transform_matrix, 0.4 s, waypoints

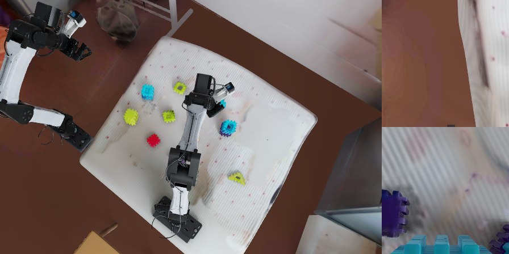R 460 -174 141, 51 -21 -83, -40 -91 -1, 48. L 274 352 315, 48 0 -87, -1 -100 0, 95. Camera 30 -353 1234, 25 18 -95, 60 -80 0
right matrix: 0.757 -0.404 0.514 0.460 -0.343 -0.915 -0.214 -0.174 0.556 -0.015 -0.831 0.141; gripper: 0.048
left matrix: 0.875 -0.005 0.484 0.274 -0.003 -1.000 -0.005 0.352 0.484 0.002 -0.875 0.315; gripper: 0.095

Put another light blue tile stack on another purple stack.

right matrix: 0.736 -0.468 0.488 0.480 -0.382 -0.884 -0.270 -0.124 0.558 0.013 -0.830 0.126; gripper: 0.032
left matrix: 0.875 -0.006 0.485 0.274 -0.004 -1.000 -0.005 0.352 0.485 0.002 -0.875 0.315
